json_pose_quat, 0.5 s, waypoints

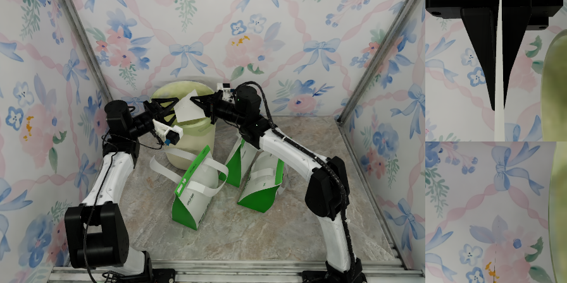R 465 152 378, 40 91 4, 3 3 -100, 0. L 427 209 381, 64 -76 1, 6 4 -100, 45. Camera -143 84 899, 64 1 -77, 1 -100 0
{"right": {"position": [0.465, 0.152, 0.378], "rotation": [0.706, -0.678, 0.137, -0.153], "gripper": 0.000}, "left": {"position": [0.427, 0.209, 0.381], "rotation": [0.267, -0.218, 0.668, -0.659], "gripper": 0.045}}

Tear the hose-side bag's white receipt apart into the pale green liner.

{"right": {"position": [0.465, 0.152, 0.377], "rotation": [0.706, -0.678, 0.136, -0.155]}, "left": {"position": [0.429, 0.206, 0.381], "rotation": [0.265, -0.215, 0.669, -0.660], "gripper": 0.000}}
